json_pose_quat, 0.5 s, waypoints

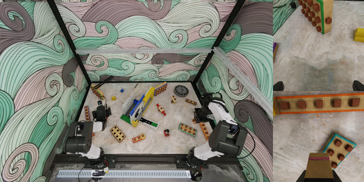R 250 -389 107, -1 -1 -100, -100 0 1, 31. L 366 360 60, 80 32 -52, 32 -94 -9, 95. Camera -116 52 876, 65 1 -76, 0 -100 -1
{"right": {"position": [0.250, -0.389, 0.107], "rotation": [0.005, 0.707, -0.707, 0.000], "gripper": 0.031}, "left": {"position": [0.366, 0.360, 0.060], "rotation": [0.119, -0.863, -0.118, -0.478], "gripper": 0.095}}

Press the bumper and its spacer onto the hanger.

{"right": {"position": [0.170, -0.393, 0.105], "rotation": [0.005, 0.528, -0.849, 0.000], "gripper": 0.000}}
